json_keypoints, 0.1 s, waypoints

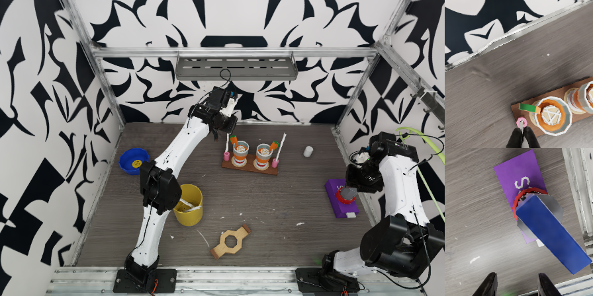R 250 -403 190, 16 -6 -98, -36 -93 0, 35. L 507 23 241, 60 -32 -73, -49 -87 -1, 4. Camera -151 59 883, 64 -1 -77, -1 -100 1
{"right": {"points": [231.0, -395.8, 308.5, 260.4, -377.6, 190.3, 240.5, -429.1, 190.3]}, "left": {"points": [435.4, 61.8, 328.9, 501.4, 12.4, 240.8, 513.1, 33.3, 241.1]}}

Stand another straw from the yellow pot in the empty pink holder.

{"right": {"points": [231.4, -395.7, 308.1, 261.0, -376.9, 190.0, 240.7, -428.6, 189.8]}, "left": {"points": [435.9, 59.6, 320.6, 502.4, 12.0, 232.2, 512.1, 29.5, 232.4]}}
